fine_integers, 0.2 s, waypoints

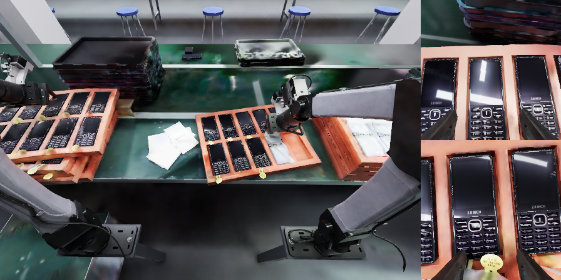R 391 -249 45, 48 5 -88, 11 -99 0, 59. L 399 579 175, 64 7 -76, 12 -99 1, 75. Camera -70 -4 557, 61 1 -79, 1 -100 -1
39108,-24923,4458,-30125,-1598,-7763,5851,39948,57918,17487,-29159,-1845,-10736,7462

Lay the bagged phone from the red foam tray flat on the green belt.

39059,-24971,4473,-30145,-1538,-7694,5537,39874,57905,17187,-29178,-1858,-10750,7430
